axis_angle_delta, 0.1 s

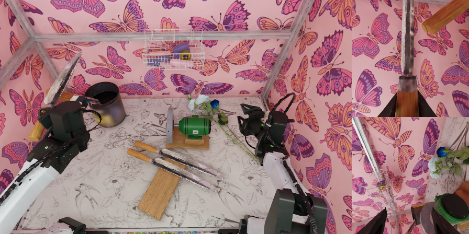R 414 -319 255, 93 29 -23, -25 1 -97, 61. L 302 364 394, 58 81 -9, -1 -11 -99, 25. Camera -119 -51 882, 63 0 -77, -1 -100 -1

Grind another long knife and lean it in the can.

right position: 0.0 0.0 0.1; rotation: -0.17 -0.61 -0.77 0.2; gripper: 6.2
left position: 0.5 -0.1 -0.2; rotation: 0.23 0.93 -0.28 3.8; gripper: 0.0
